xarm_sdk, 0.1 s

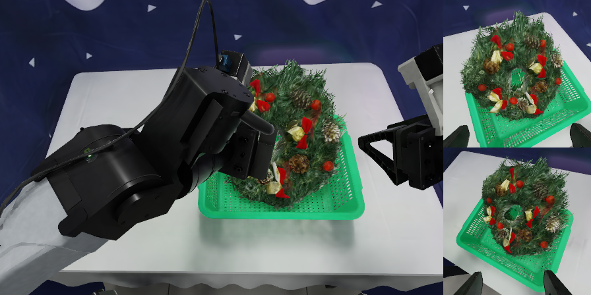R 231 -200 351, 62 42 -66, 45 -88 -14, 55. L 259 -5 326, 68 -38 -63, -40 -91 11, 92. Camera 3 5 701, 52 3 -85, 2 -100 -3
right.set_servo_cartesian([230.5, -200.2, 351.5, -167.7, -47.5, 17.6])
right.set_gripper_position(507)
left.set_servo_cartesian([259.0, -5.0, 326.2, 170.0, -50.2, -15.9])
left.set_gripper_position(850)

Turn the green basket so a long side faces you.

right.set_servo_cartesian([230.5, -200.1, 351.5, -167.6, -47.5, 17.6])
right.set_gripper_position(509)
left.set_servo_cartesian([245.6, -9.8, 312.8, 167.3, -47.3, -16.8])
